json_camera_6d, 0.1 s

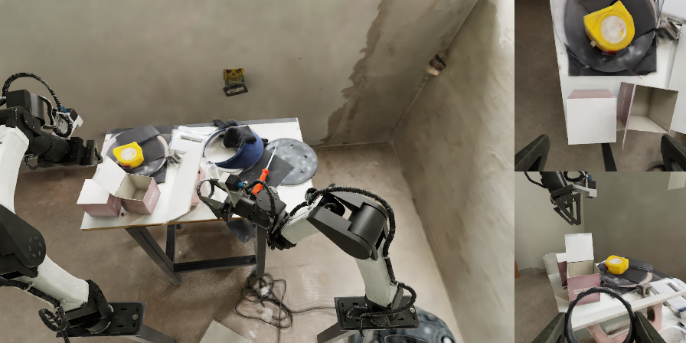R -134 51 815, -90 -40 16, 42 -74 52, 55. L -474 -31 804, 9 23 97, 100 -3 -8, 94. Camera 863, 1 -56 -83
{"right": {"position": [-0.134, 0.051, 0.815], "rotation": [0.090, -0.539, -0.837, 0.421, -0.741, 0.523], "gripper": 0.055}, "left": {"position": [-0.474, -0.031, 0.804], "rotation": [-0.014, -0.972, 0.236, 0.996, -0.034, -0.082], "gripper": 0.094}}

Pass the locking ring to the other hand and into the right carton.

{"right": {"position": [-0.135, 0.056, 0.824], "rotation": [0.077, -0.545, -0.835, 0.442, -0.732, 0.519], "gripper": 0.044}, "left": {"position": [-0.439, -0.032, 0.795], "rotation": [0.001, -0.960, 0.278, 0.987, -0.044, -0.153], "gripper": 0.094}}
